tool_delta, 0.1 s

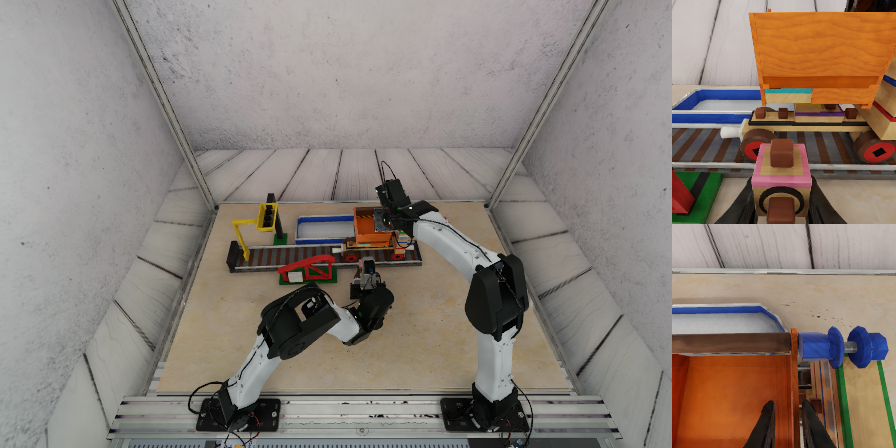R 152 692 623, -3 74 67, 100 0 5, 19. L 81 790 501, -4 14 99, 100 0 4, 31. Camera 880, -1 75 66, 100 1 0

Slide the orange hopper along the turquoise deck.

R498503511500500501499 L500500500500500500469
